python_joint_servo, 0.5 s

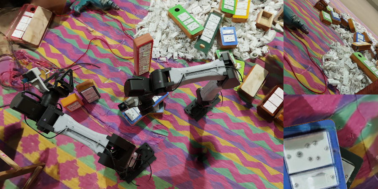R joints 58 87 79 -61 0 -23, 184 66 178, 19 31 -93, 97 -18 14, 94. L joints 24 94 87 -31 75 -1, 415 234 339, 58 -80 -16, -59 -54 60, 93. Camera -26 212 1073, 24 -20 -95, -65 -76 0
right.servo_j([1.011, 1.524, 1.383, -1.057, 0.001, -0.400])
right.gripper.move(0.094)
left.servo_j([0.411, 1.635, 1.519, -0.539, 1.307, -0.020])
left.gripper.move(0.093)

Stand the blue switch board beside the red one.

right.servo_j([1.056, 1.665, 1.489, -1.133, 0.002, -0.483])
right.gripper.move(0.095)
left.servo_j([0.491, 1.718, 1.673, -0.712, 1.267, -0.005])
left.gripper.move(0.095)
